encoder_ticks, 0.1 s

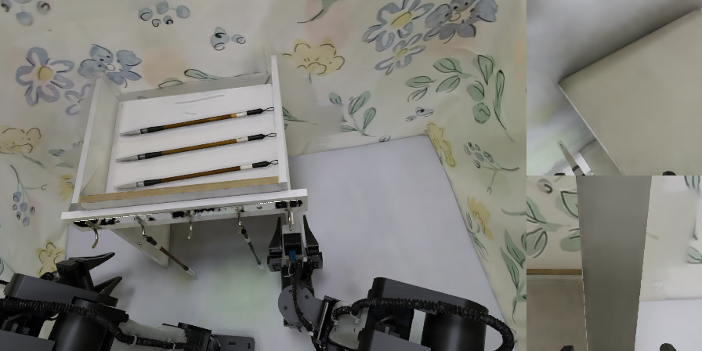R joints 74 105 28 76 68 0, 243 53 150, 99 11 0, 11 -99 0, 46. L joints 82 100 67 -85 43 2, 142 426 122, 63 -43 -65, 77 19 62, 51. Camera -9 6 853, 45 14 -88, 7 -99 -12
2890,3243,2366,2918,2822,2051,46,2985,3191,2812,1084,2536,2072,51

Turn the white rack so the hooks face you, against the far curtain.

2923,3222,2351,2917,2844,2052,46,2985,3191,2812,1084,2536,2072,52
